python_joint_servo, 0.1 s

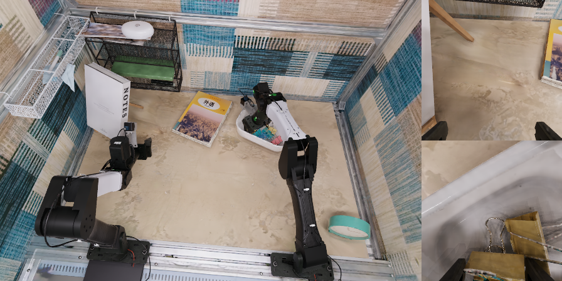R joints 15 150 140 -65 -6 -20, 537 -142 31, 20 17 -97, 59 -81 -2, 53. L joints 1 85 26 32 1 -3, 390 310 96, 88 1 -48, 3 -100 4, 78. Camera -99 0 928, 52 3 -85, 8 -100 1
right.servo_j([0.263, 2.619, 2.437, -1.130, -0.102, -0.355])
right.gripper.move(0.053)
left.servo_j([0.020, 1.485, 0.448, 0.563, 0.012, -0.047])
left.gripper.move(0.078)

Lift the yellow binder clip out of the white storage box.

right.servo_j([0.262, 2.537, 2.374, -1.061, -0.130, -0.380])
right.gripper.move(0.040)
left.servo_j([0.001, 1.350, 0.581, 0.180, 0.171, -0.058])
left.gripper.move(0.059)
